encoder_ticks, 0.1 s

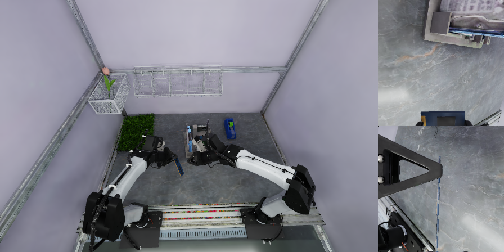R joints 48 88 68 -27 -23 40, 231 52 184, 13 73 -67, 35 -67 -65, 24. L joints -14 73 49 -34 32 -44, 275 146 140, 31 -62 -72, 24 -68 69, 29. Camera -110 73 889, 63 -2 -77, -3 -100 0
2597,3054,2824,1745,1789,2502,24,1892,2879,2604,1660,2410,1542,29

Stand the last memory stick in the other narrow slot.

2600,3052,2831,1750,1794,2505,24,1870,2854,2607,1702,2410,1511,0
